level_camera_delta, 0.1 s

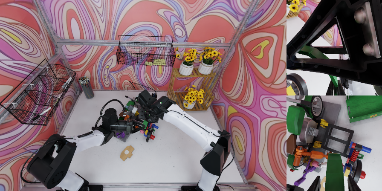R 33 600 419, -14 87 46, 96 24 -16, 38. L 14 611 358, 100 8 1, 6 -69 -72, 4. Camera 818, 2 72 70, 100 -2 0

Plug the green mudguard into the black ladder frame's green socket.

R499501502500501502501 L500500500500500500496
